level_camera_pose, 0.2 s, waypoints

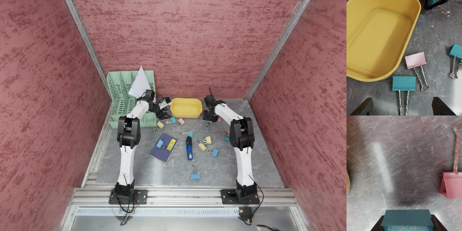R 277 851 623, 9 95 29, 97 -2 -24, 48. L -29 787 628, 75 64 17, 29 -9 -95, 71. Camera 886, 1 79 61, 100 -1 0
R569713406509595529597498476048 L493697407575564517529491405071

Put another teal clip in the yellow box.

R569705406509594532597499475036 L494702407575564515529488405071
